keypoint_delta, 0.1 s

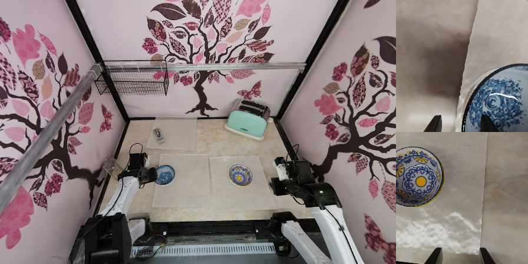R 354 701 291, -6 87 49, 99 0 12, 35. L -242 811 379, 11 89 45, 96 -20 17, 38. Camera 880, 0 76 65, 100 -1 0

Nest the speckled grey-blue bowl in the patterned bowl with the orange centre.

R500500500496500499504500501 L500500500464508493536493506
